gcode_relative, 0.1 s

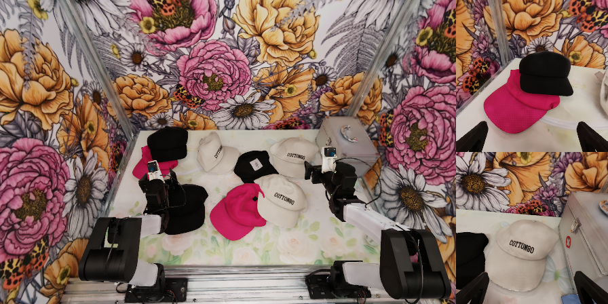R 400 -301 168, 96 3 -29, 5 -100 5, 93. L 387 340 134, 94 27 -21, 27 -96 -2, 93. Camera -133 58 866, 65 0 -76, -2 -100 -1

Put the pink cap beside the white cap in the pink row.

T1 G91 G1 X-1.5 Y9.9 Z-1.5 A-1.8 B1.8 C3.7 S93.2
